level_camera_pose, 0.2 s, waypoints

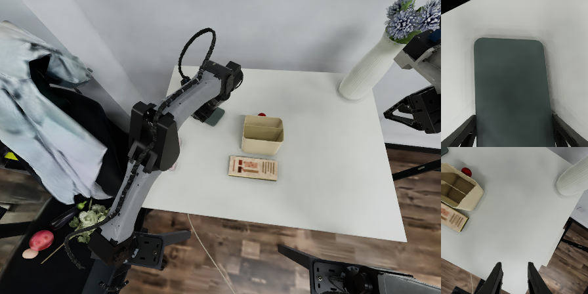R 327 328 205, -11 91 41, 92 -7 39, 29. L -109 599 413, -45 85 28, 56 3 83, 82. Camera 614, -6 92 39, 100 6 0
R582582301489591541592493539029 L473650353455585528556503583082

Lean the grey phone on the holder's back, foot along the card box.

R582582301489591541592493539030 L472649353453584527556504583041
